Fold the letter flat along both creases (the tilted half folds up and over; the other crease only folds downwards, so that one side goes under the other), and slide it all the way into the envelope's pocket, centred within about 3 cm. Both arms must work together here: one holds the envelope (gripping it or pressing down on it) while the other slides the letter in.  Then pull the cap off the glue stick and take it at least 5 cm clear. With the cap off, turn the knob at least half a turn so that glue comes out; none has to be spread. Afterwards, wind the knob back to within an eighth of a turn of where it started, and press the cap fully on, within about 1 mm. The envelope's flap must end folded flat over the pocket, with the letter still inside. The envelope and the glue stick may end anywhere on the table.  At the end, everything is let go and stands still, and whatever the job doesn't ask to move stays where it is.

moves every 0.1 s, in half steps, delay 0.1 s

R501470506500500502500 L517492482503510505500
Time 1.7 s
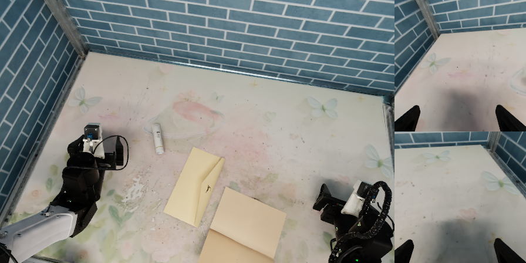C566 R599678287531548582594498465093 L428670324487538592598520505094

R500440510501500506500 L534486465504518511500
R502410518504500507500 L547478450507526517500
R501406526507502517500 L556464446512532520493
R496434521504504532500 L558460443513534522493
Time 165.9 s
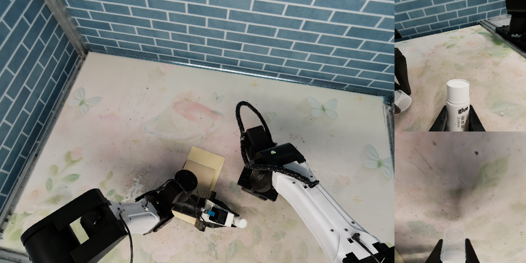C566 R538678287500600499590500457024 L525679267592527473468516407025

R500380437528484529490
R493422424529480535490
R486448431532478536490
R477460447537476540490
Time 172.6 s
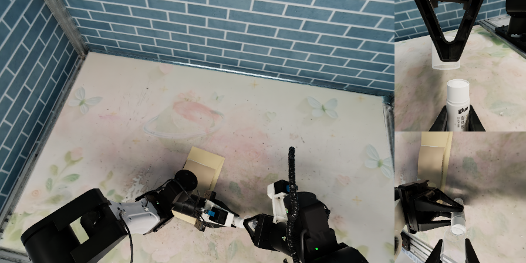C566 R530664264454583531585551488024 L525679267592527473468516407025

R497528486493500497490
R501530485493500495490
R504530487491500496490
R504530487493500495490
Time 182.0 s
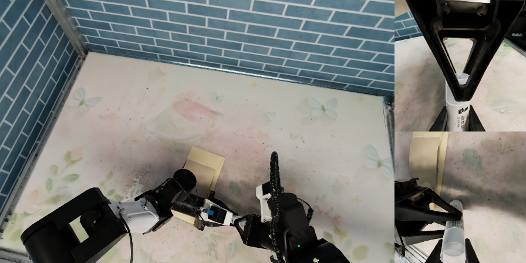C566 R526674265454584530585551488031 L525679268592527473468516406025

R504512489493500495519 L504496497
R493496497 L504498497
R493494497 L504498497
R493494497 L504498497
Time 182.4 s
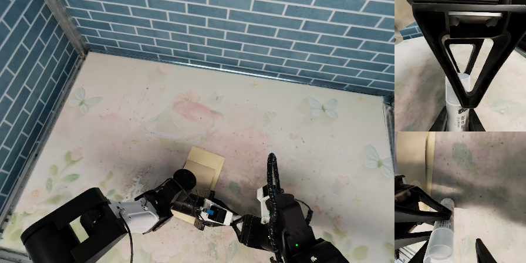C566 R527676263457586527587547486049 L525679268593527473469516406025

R506468491 L504498497
R521442482
R523436481
R542430485503496504500 L499500504
R556432493503496505500 L498500509
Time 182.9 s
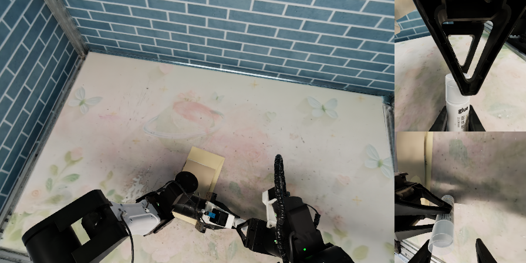C566 R531671260457587526587547485050 L526679266592527472467516407025

R562440492503494504500 L498500509
R570446492505492503500 L497486507
R560448494507486507500 L497472507
R563450498508484511500 L497460507
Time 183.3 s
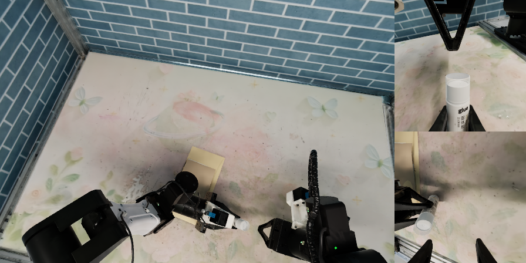C566 R544668260462589525587544479050 L526679266592527472467515407025

R535454501510484510500 L498460509
R531452504513482512500 L500446510
R538454505513480512500 L502434512507498493490
R561454508513484512500 L505420513508498490490
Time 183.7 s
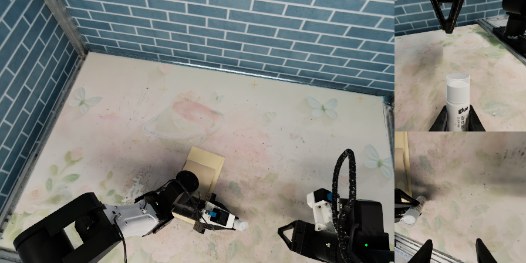C566 R557665258462589524587544479050 L524678265591530471467510406025

R538458509512484510500 L507426515510498490490
R534460505513482512500 L507438515512498498490
R538458507513482512500 L509452515512498508490
R561456510513486512500 L509456515513496516490
